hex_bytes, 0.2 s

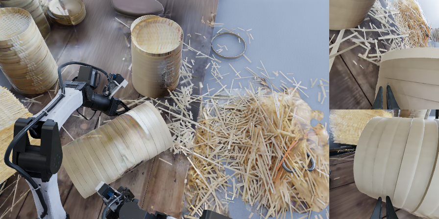R -199 857 211, -78 24 58, 59 -1 80, 5. L -137 850 502, 78 62 8, 54 -60 -59, 4. Camera 954, 0 86 51, 100 0 0

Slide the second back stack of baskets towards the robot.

7F27F27FE807806802F1E8008017FB7F57FE7FEF47
